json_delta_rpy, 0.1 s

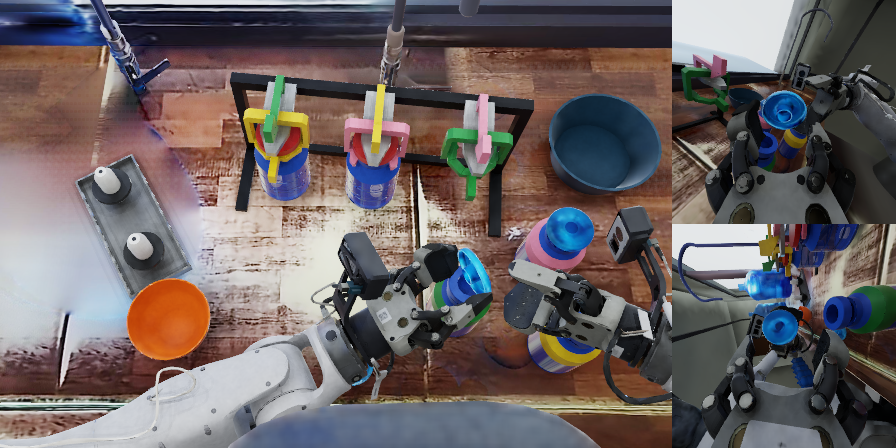R 375 -175 217, 48 86 -20, -9 -18 -98, 84. L 383 -128 215, 47 -85 22, -85 -37 37, 57. Camera 166 20 893, 38 0 -92, 0 -100 0

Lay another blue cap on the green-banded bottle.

{"right": {"position": {"x": 7.4, "y": 11.6, "z": -3.3}, "rotation": {"roll": -0.3, "pitch": 0.0, "yaw": 0.0}, "grip": 0.71}, "left": {"position": {"x": 0.4, "y": 0.5, "z": -0.1}, "rotation": {"roll": 0.2, "pitch": -0.1, "yaw": 0.1}, "grip": 0.44}}
